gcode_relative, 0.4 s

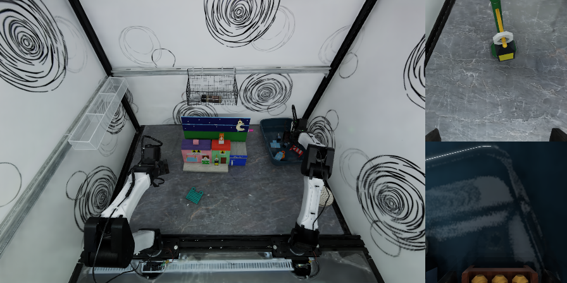R 608 -454 29, 60 -16 -78, -24 -97 1, 68. L 319 345 145, 55 29 -79, 32 -94 -12, 87. Camera -128 55 890, 64 0 -77, -1 -100 0

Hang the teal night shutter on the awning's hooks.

T1 G91 G1 X-4.1 Y-0.3 Z47.0 A0.0 B-0.2 C-0.5 S68.2
T2 G91 G1 X-39.6 Y-84.2 Z-19.9 A-2.8 B22.2 C-20.6 S88.9
